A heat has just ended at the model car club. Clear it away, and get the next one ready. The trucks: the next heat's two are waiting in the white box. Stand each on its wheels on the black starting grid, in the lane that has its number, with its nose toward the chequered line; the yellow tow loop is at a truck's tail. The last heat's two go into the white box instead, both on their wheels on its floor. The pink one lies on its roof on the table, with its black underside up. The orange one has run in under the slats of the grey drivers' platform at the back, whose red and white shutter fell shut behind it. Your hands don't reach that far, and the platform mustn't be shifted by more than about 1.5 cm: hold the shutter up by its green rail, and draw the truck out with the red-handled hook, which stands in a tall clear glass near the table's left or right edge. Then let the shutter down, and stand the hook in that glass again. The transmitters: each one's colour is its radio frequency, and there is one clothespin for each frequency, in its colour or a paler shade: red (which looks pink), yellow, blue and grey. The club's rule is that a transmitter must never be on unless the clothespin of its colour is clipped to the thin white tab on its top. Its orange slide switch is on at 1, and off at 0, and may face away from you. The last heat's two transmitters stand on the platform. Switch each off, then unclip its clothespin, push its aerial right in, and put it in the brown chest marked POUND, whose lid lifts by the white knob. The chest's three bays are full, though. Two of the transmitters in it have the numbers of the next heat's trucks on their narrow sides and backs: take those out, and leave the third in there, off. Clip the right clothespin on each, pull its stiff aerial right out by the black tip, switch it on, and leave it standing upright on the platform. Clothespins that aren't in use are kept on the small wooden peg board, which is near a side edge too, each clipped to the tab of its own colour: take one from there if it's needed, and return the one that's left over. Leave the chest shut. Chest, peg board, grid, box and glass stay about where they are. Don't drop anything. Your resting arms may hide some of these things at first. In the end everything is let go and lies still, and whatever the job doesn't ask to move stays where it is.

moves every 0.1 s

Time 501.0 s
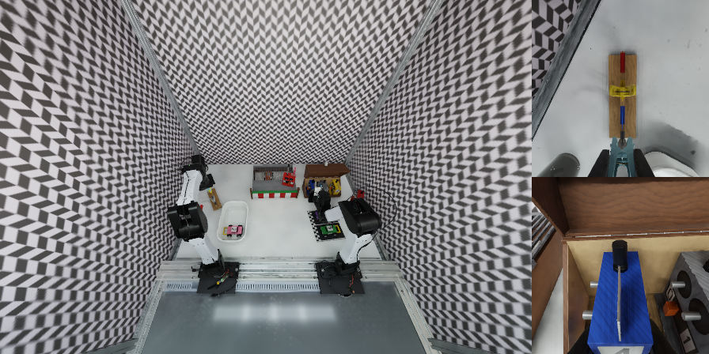C551 R578706395500535594600499500034 L411681382484594530588500547018

R501462505509501501490
R499466506510500501490
R499467507510500501490
R499467507510500501490
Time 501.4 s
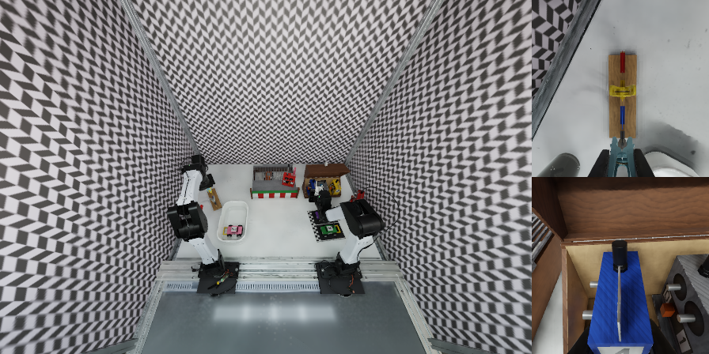C551 R579706395500536593600499500034 L411681382484594530588500547018

R499467507510500501490
R499467507510500501490
R498468507510501502490
R498470508510501502490
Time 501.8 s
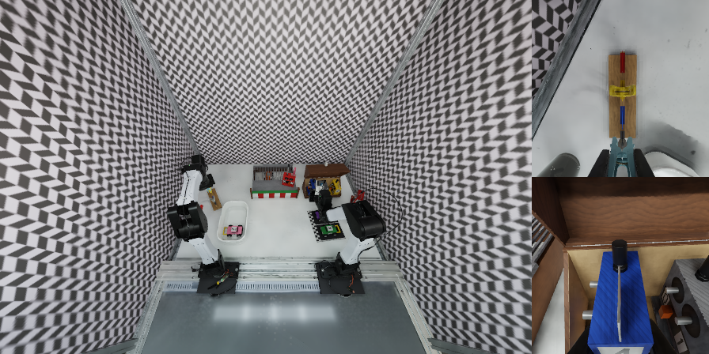C551 R579703395500535594600499500034 L411681382484594530588500547018

R499474508510501502490
R500485506507501502490
R501498503
R500502502
